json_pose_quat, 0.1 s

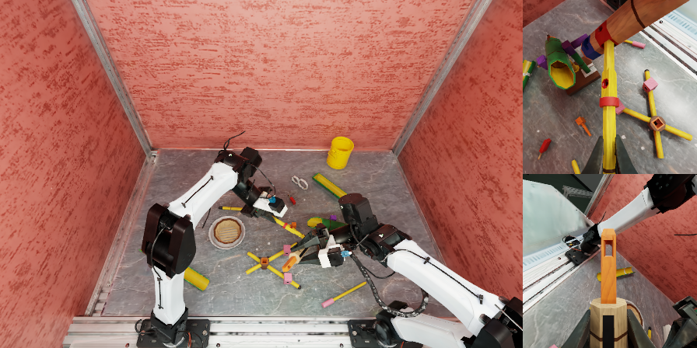R 142 -38 242, -26 94 -23, 74 35 58, 28. L 277 18 190, -30 -64 -71, -81 57 -17, 11. Camera -116 61 883, 63 -1 -77, 0 -100 1
{"right": {"position": [0.142, -0.038, 0.242], "rotation": [0.352, -0.253, -0.741, -0.512], "gripper": 0.028}, "left": {"position": [0.277, 0.018, 0.190], "rotation": [0.297, 0.397, -0.834, 0.242], "gripper": 0.011}}

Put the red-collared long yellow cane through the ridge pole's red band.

{"right": {"rotation": [0.352, -0.252, -0.741, -0.513], "gripper": 0.000}, "left": {"position": [0.271, 0.009, 0.188], "rotation": [0.296, 0.395, -0.835, 0.243], "gripper": 0.000}}
